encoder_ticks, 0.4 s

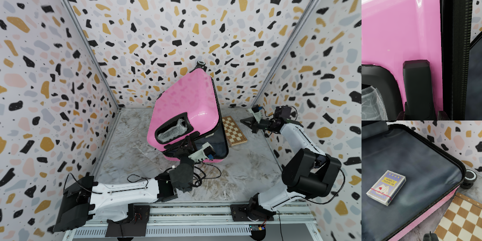R joints -21 98 79 -37 -58 -51, 422 -317 224, 58 69 -44, 76 -65 -1, 0. L joints -75 77 47 34 -66 54, 237 12 316, 99 -16 2, -9 -63 -77, 27. Camera -58 62 802, 64 -2 -77, -1 -100 1
1804,3166,2945,1623,1383,1463,0,1196,2929,2583,2434,1297,2663,27

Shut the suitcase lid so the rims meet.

1804,3166,2945,1623,1383,1463,0,1171,3085,2614,2381,1312,2704,0
